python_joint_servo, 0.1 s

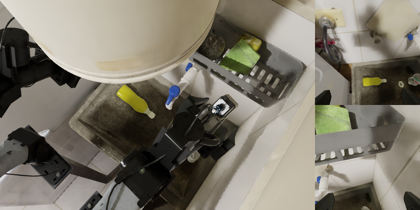R joints -2 63 52 -14 7 2, 369 -191 523, 89 -16 -43, -17 -99 1, 92. L joints 18 45 42 -33 16 11, 274 195 483, 83 -2 -55, -2 -100 -1, 92. Camera 143 -201 1124, 24 21 -95, 66 -75 0
right.servo_j([-0.042, 1.106, 0.900, -0.246, 0.122, 0.043])
right.gripper.move(0.092)
left.servo_j([0.314, 0.783, 0.739, -0.569, 0.278, 0.197])
left.gripper.move(0.092)

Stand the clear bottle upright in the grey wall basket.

right.servo_j([0.084, 1.096, 0.602, -0.025, 0.398, 0.224])
